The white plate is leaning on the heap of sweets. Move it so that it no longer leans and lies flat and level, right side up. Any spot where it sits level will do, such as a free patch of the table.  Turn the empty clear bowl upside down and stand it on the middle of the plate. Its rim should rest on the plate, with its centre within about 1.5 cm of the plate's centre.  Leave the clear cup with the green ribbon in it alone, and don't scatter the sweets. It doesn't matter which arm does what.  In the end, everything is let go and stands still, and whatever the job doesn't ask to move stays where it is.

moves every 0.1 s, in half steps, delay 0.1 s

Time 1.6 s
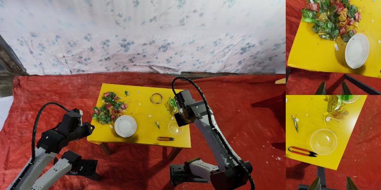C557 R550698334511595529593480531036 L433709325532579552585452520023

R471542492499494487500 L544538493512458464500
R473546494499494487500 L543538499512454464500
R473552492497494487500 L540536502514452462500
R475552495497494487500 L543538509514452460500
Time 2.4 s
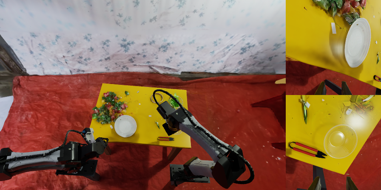C557 R541715330518596523585473545036 L449731317536569563567434533023

R493538505498492489500 L532500531512472464500
R493544503495490487500 L529508527510478471500
R498540502495488487500 L527506526508486479500
R501528504497488487500 L529496527508490481500
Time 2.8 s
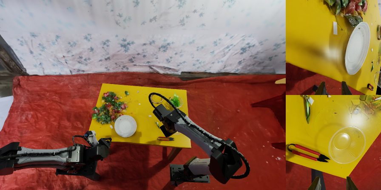C557 R539721330521595521583471548036 L452734320537563568556426538023

R503522505497488487500 L527492528507492485500
R505518503496488489500 L521494525506494491500
R506516501496488489500 L516494522506498493500
R508516500496488489500 L517496518505500495500
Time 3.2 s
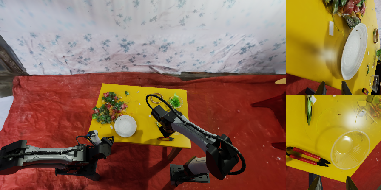C557 R539724331523595520580469552036 L455735323537560571552424539023

R510516500494490489500 L515498517
R510518500494490489500 L517500516
R510512500496492489500 L514498513
R511508498498494491500 L509496508
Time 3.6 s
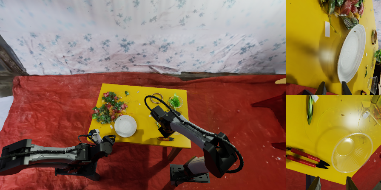C557 R539726331525595520577468555036 L456736325537560571551423538023

R509502498498494491500 L505494505
R509502496497496493500 L503494505
R509502496497496493500 L501494504
R509502496497496493500 L501496504
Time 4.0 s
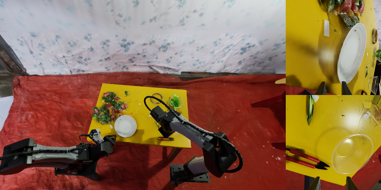C557 R539726331525595520577468556036 L457735325538559571551422538023

R509502496497498493500 L499496504
R509502496497498493500 L499496504
R509502496497498493500 L499496504
R509502496497498493500 L499496504
R509502496497498493500 L499496504
R509502496497498493500 L499498504
R509502496497498493500
R507500495497498495500
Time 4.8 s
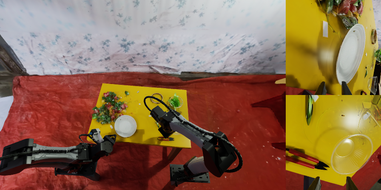C557 R540727331526594520576467556036 L457735326538559572551422537023

R505500497
R503500496
R503500496
R503500496
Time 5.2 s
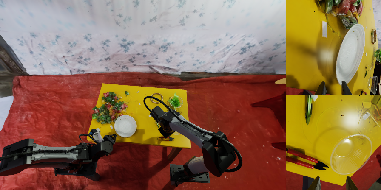C557 R540727331527594520575467557036 L457735326538559572551422537023

R503500496
R503500496
R503500496
R503498496
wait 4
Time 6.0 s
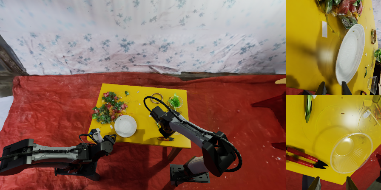C557 R540727331527594519575467557036 L457735326538559572551422537023

R505524507 L502506519
R507552514 L507512536500502502500
R511566517 L518514543
R510564522 L536510534502508498500
R504546527509500506500 L546500524503510495500
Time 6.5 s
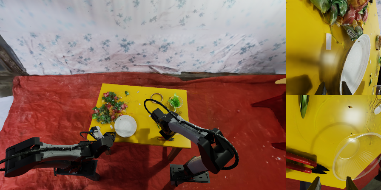C557 R543735330530594515574467559036 L456740331532562571554426540023

R500536529511500506500 L548486524504508489500
R497524524509500506484 L537488518504506493500
R497518522507500504484 L530488514502504492500
R497510516505500503471 L523488509501504494478
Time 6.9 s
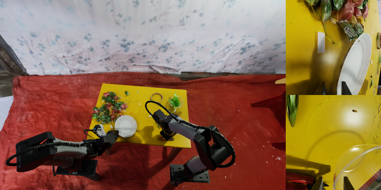C557 R543740332529594518574467559021 L460740334536560571553424538023

R498506512504500503479 L517490506501502496478
R500504508504502503494 L518488504503502496492
R498508502 L508496502
R498508502
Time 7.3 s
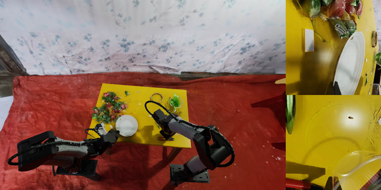C557 R543740333529594520573465559004 L462738335539558572551422536002

R498508502
R498508502
R498508502
R498508502 L500500500
R498508502 L500498500
